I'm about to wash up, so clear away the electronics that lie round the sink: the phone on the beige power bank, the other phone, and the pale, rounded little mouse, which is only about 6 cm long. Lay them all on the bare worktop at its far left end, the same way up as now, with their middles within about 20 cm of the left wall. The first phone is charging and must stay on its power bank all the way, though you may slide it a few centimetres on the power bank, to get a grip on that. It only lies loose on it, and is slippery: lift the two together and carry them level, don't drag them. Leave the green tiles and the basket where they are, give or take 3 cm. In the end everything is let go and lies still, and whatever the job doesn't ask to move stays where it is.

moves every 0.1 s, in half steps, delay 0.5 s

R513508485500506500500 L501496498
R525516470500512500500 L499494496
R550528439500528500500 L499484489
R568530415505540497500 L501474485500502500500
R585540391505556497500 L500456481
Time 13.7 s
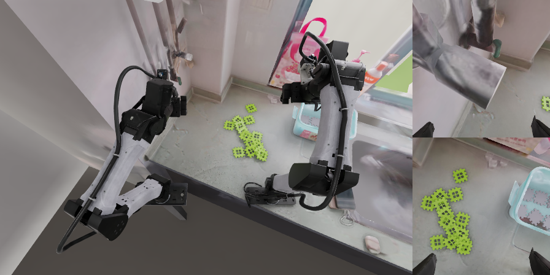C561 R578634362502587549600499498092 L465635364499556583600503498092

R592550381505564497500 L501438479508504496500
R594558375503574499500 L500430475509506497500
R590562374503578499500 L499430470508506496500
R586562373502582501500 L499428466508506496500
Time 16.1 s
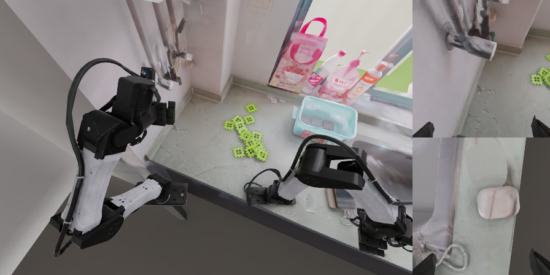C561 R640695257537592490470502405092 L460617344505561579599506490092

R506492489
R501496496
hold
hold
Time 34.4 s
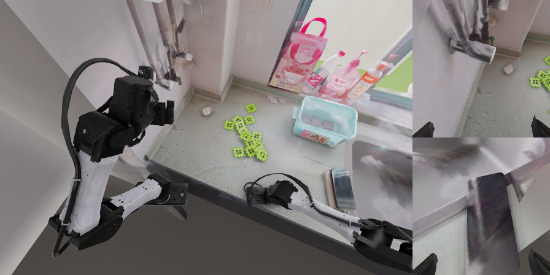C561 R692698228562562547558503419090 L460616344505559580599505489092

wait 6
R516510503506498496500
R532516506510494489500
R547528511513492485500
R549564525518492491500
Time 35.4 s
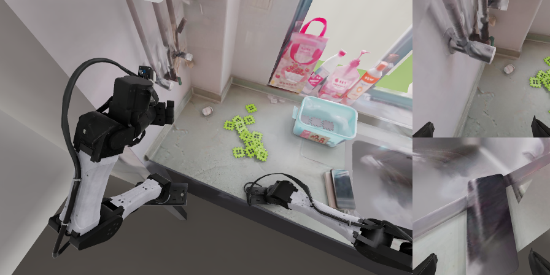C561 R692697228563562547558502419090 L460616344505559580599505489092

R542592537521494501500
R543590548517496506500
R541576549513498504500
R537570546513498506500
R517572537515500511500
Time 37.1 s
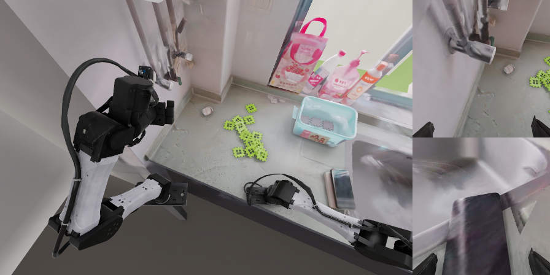C561 R705706233567554552561501421090 L460616344505559580599505489092

hold
hold
hold
R498502499497500503460
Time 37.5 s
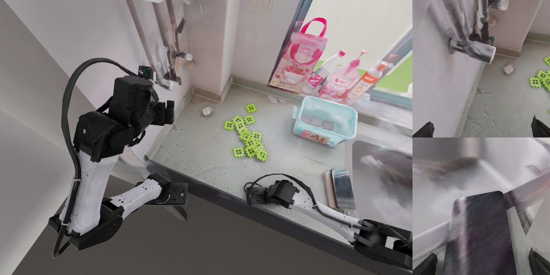C561 R705707233566553553561502421090 L460616344505559580599505489092

R498502499497500503460
R499502497497500501460
R501502496496500501460
R499500496497500501460
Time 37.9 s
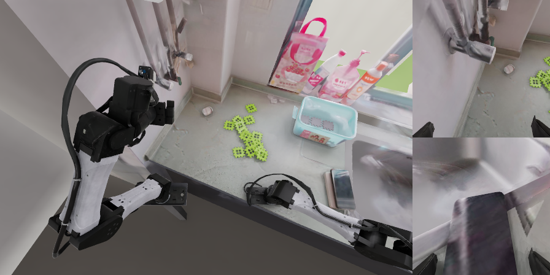C561 R705707234567552553561502421090 L460616344505559580599505489092

R499500496496500501460
R501486496
R501472496
R492444506
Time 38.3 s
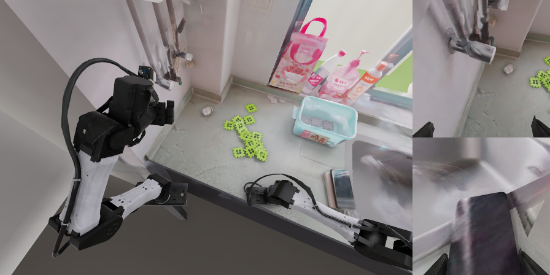C561 R705707234566552553561503421068 L460616344505559580599505489092

R483420513
R475404517
R482388517494500492490
R494394511497498484490
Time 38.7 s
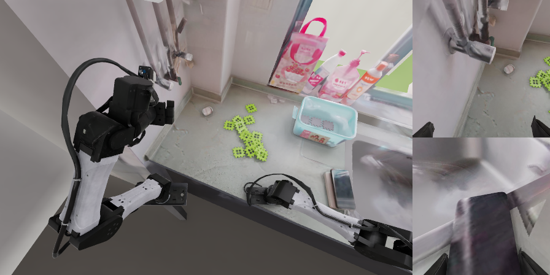C561 R705706234566553554561504421068 L460616344505559580599505489092

R504400508498498480490
R509412505498496480490
R509422505500496481490
R509422505500496481490
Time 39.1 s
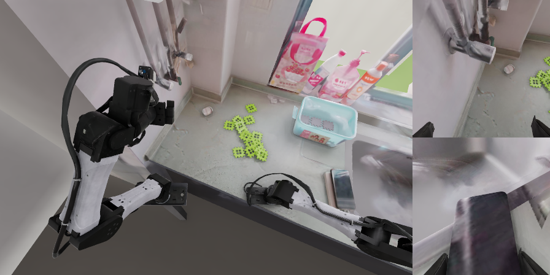C561 R700705236562558553560509420068 L460616344505559580599505489092

R511420506500496481490
R509424505500496481490
R508436507501496484490
R506462506504496489490
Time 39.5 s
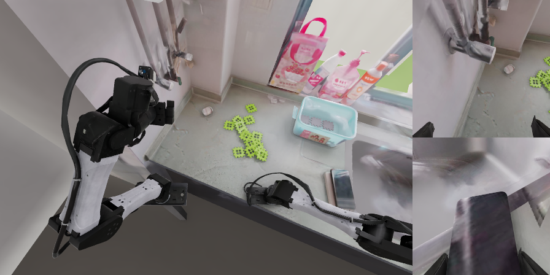C561 R699702237562559552559508420068 L460616344505559580599505489092

R501490504
R500508500
R501512498
R501512498
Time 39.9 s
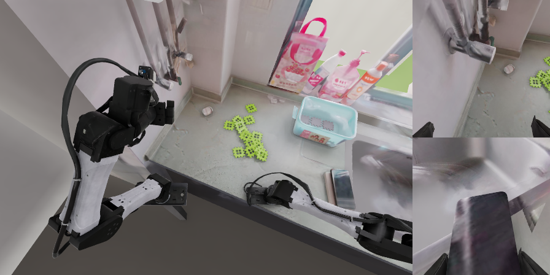C561 R700695237564557551560504420068 L460616344505559580599505489092

R499512496
R499512496
R501512496
R501512496
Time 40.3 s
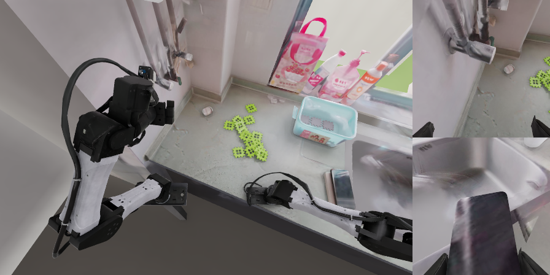C561 R700690238566553553561502421068 L460616344505559580599505489092

R501512498
R499516497
R499516497
R499510497
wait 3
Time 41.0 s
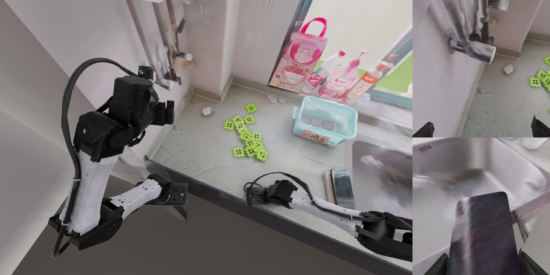C561 R701690238566553553562502421068 L460616344505559580599505489092

hold
hold
R489494515
R479490533
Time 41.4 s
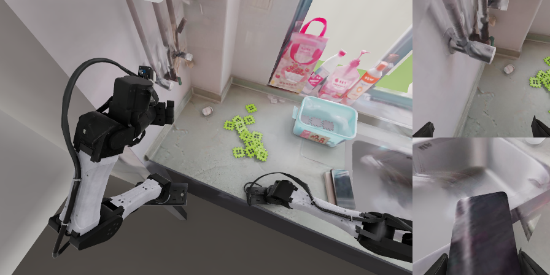C561 R700692238565553553561504421068 L460616344505559580599505489092

R451478570499496502490
R435444601498494499490
R423416630496490494490
R416410645496488492490
R407424653499488497490
R402440651500488500490
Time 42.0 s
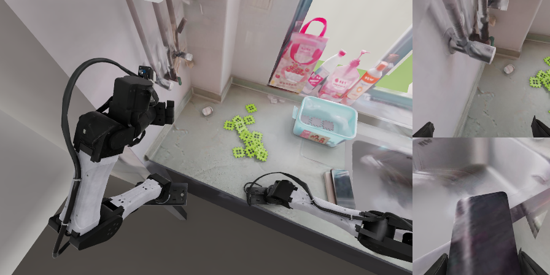C561 R698696240565554554561505421068 L460616344505559580599505489092

R400450650501486503490
R398454648499486502490
R394458642499484502490
R388462640499484502490
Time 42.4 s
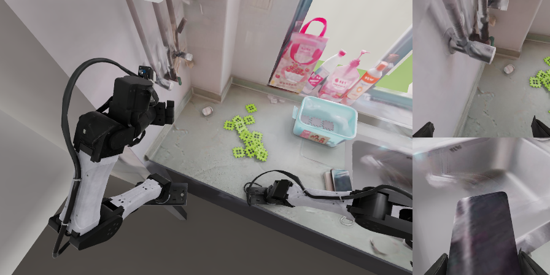C561 R686687260562554557567502425068 L460616344505559580599505489092

R382468634499482502490
R377474630499482502490
R369482621501480504490
R362488617500478506490
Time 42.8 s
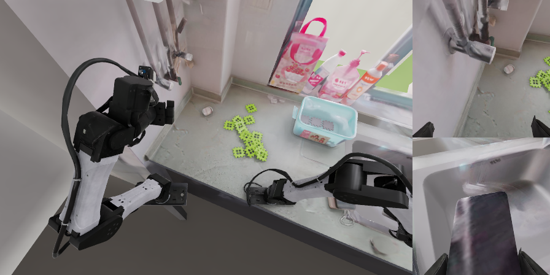C561 R670678285556553563574502433068 L460616344505559580599505489092

R357496608499472508490
R354500603500470506490
R350506596498466506490
R348512591498462506490
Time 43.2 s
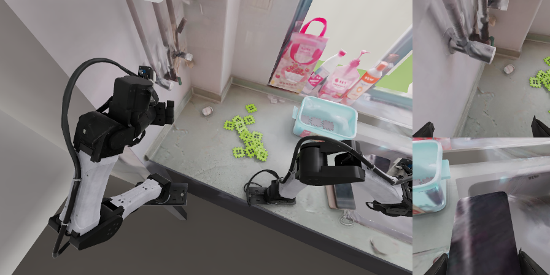C561 R652671308548552570583499444068 L460616344505559580599505489092

R346516584497458508490
R345520579496454507490
R345522575495452509490
R345522573495452509490
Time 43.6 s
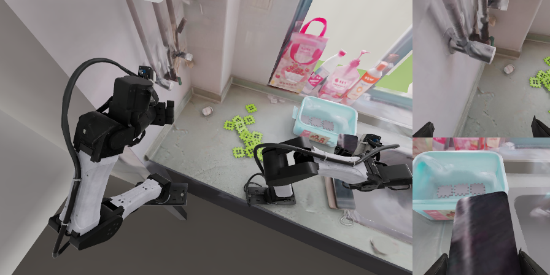C561 R628666328533552579592499462068 L460616344505559580599505489092

R346528565492456510490
R348530557491460510490
R349538543489464509490
R351544535487470506490
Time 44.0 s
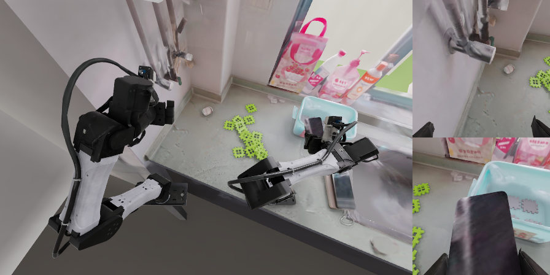C561 R602664344508551585600498493068 L460616344505559580599505489092

R353550519488474504490
R356554509487476502490
R361564494485480501490
R363566486488480498490
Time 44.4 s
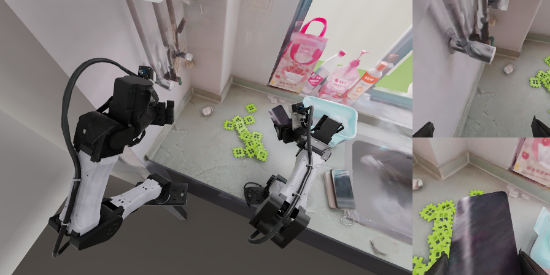C561 R572663357475551583595497531068 L460616344505559580599505489092

R366572471489482496490
R370570461493482496490
R374572454493484496490
R377574451493486496490
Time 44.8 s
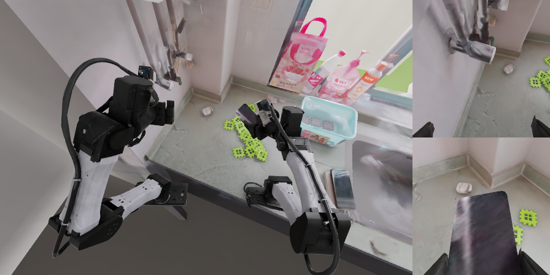C561 R542666360450550571581499558068 L460616344505559580599505489092

R378574449494488494490
R378574449496488492490
R377568451498490493490
R372552460501492496490
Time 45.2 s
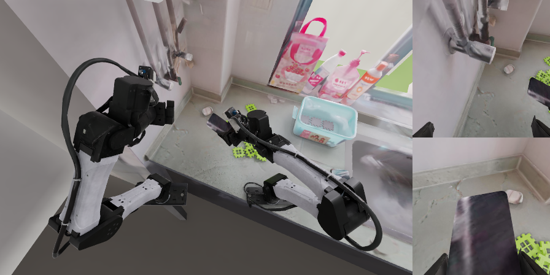C561 R513674354434552555564500577068 L460616344505559580599505489092

R382530474506498502490
R398522483507502504490
R436530496505508504490
R462536506505510504490
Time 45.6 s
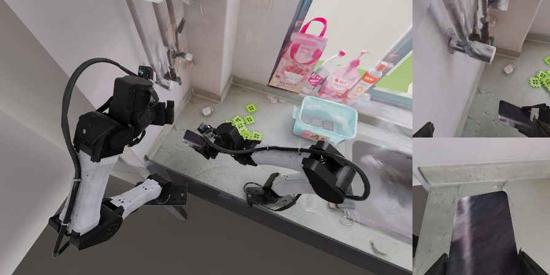C561 R488686342426555538547502588068 L460616344505559580599505489092

R487542515504512501490
R495544515504512501490
R500538513506512502490
R507534511504512501490
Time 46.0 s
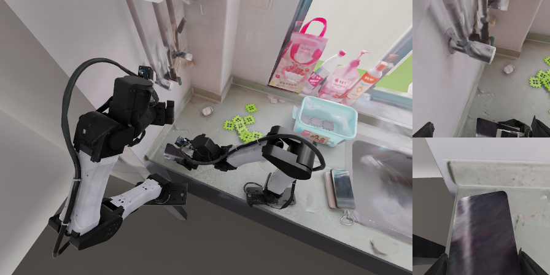C561 R468695333423557529537502593068 L460616344505559580599505489092

R512532508503512499490
R516532508503512499490
R518526508503512497490
R522518505503510497490
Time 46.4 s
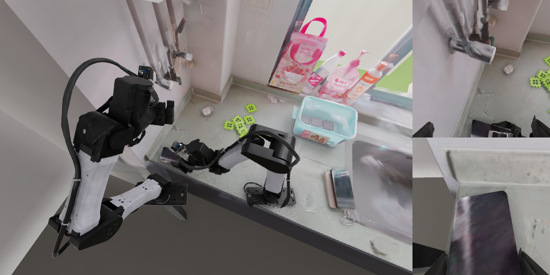C561 R464702333422556529537502593068 L460616344505559580599505489092

R522514505501510496490
R522514505501510496490
R522514505503510497490
R522514505503510497490
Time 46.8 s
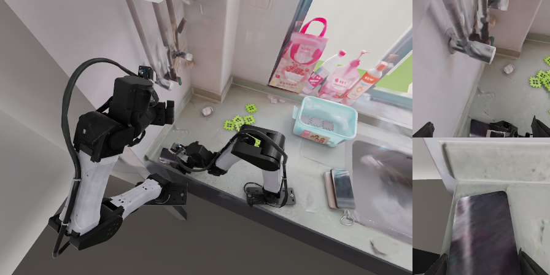C561 R462706334422554530537502593068 L460616344505559580599505489092

R520514504501510496524
R516512503499508496524
R512510502499506496520
R511510499
R509510499
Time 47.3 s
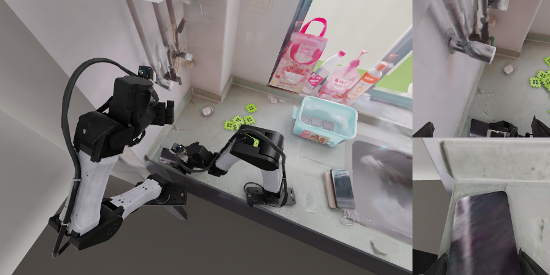C561 R463706334422554531538501593068 L460616344505559580599505489092

R509510499
R509510499
R507508498
R507508498
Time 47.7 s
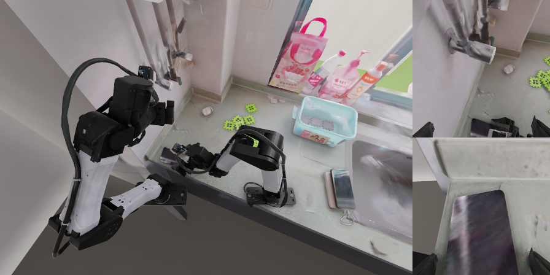C561 R463707335423553534541500591090 L460616344505559580599505489092

R507508498
R505508497
R505508497
R504508499
R503506499
R503506499
R503504499
R503504499
R503504499
R503504499
hold
R501504498
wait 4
R497486501
R493468502
R502432501
R506398502503500505500
R530380512503512509500
R544368525508522515500
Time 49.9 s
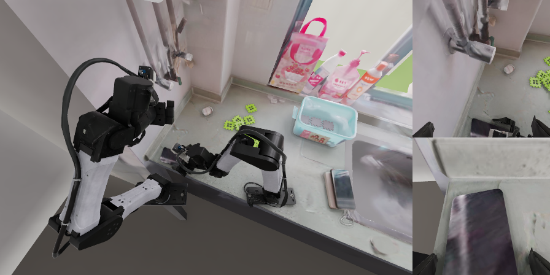C561 R464707335423554535542500591090 L460616344505559580599505489092

R580370543506544513500
R611380560504562506500
R629384568501580504493
R634382574501592504493
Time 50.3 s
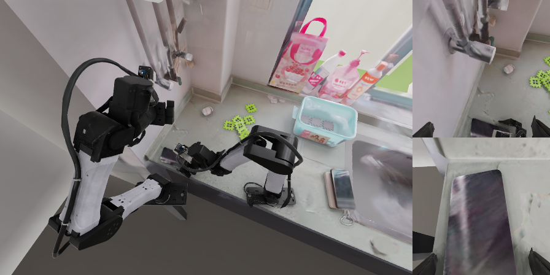C561 R471705332431565532542500591090 L460616344505559580599505489092

R629380574497604508492
R619368579499612515495
R610368574501618522494
R609380566500620525500
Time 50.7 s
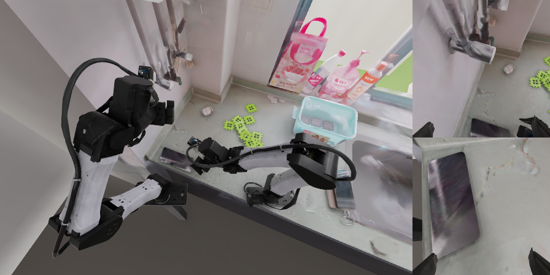C561 R491696333447574542561499580089 L460616344505559580599505489092

R604396554501622530494
R600408548503620530495
R594422540502620532494
R592432535502618532500
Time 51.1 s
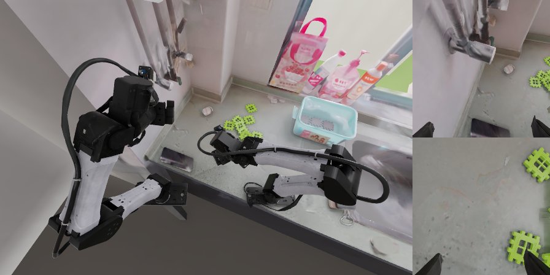C561 R520689338488586550592490539079 L460616344505559580599505489092

R586442526505616535495
R583448523509614537500
R582454519513612538495
R584456519515610537500
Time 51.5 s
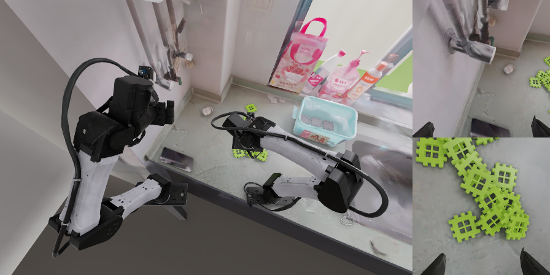C561 R544680341521591537596488475072 L460616344505559580599505489092

R585460518520608536495
R589462517523608533500
R592466514528608530495
R599466514532608525500
